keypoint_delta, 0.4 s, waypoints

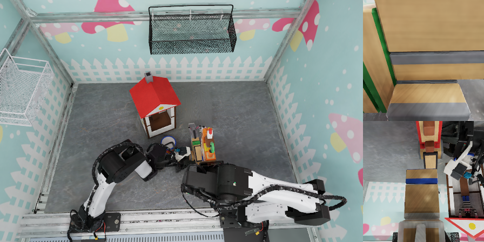R 107 716 255, -2 73 68, -100 5 -8, 31. L 74 951 361, 97 17 14, 15 -1 -99, 30. Camera 986, 1 86 51, 100 -2 0

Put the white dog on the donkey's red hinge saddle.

R507508482455498502517494506 L499501499495506528504506469
